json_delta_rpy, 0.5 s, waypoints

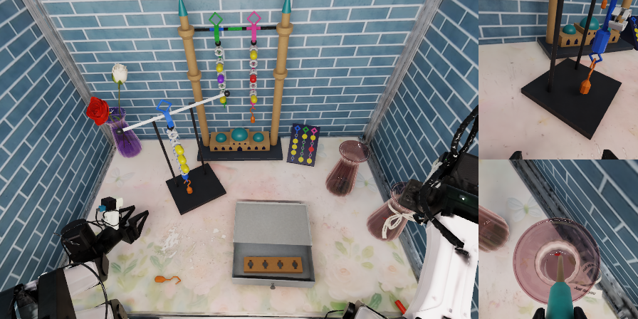R 260 -474 275, 55 -34 -77, -54 -84 -1, 20. L 311 309 129, 87 -44 -24, -42 -90 14, 55. Camera -89 -39 847, 65 3 -76, 1 -100 -3

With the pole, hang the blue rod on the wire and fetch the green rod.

{"right": {"position": {"x": -5.4, "y": 4.8, "z": 5.8}, "rotation": {"roll": 0.3, "pitch": 1.1, "yaw": 0.1}, "grip": 0.00}, "left": {"position": {"x": 46.5, "y": 17.7, "z": 21.5}, "rotation": {"roll": 0.6, "pitch": -15.2, "yaw": -24.7}, "grip": 0.60}}
